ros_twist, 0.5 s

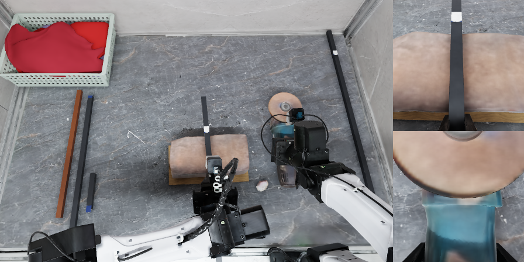R 324 -278 42, 59 -2 -80, 0 -100 3, 64. L 215 -55 94, 79 5 -62, 6 -100 0, 14. Camera 71 -14 781, 37 -1 -93, -2 -100 0

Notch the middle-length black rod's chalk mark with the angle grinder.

right_twist: {linear: {x: 0.000, y: 0.000, z: 0.082}, angular: {x: 0.00, y: -0.01, z: 0.00}}
right_gripper: {position: 0.023}
left_twist: {linear: {x: 0.000, y: 0.000, z: 0.000}, angular: {x: 0.00, y: 0.00, z: 0.00}}
left_gripper: {position: 0.000}
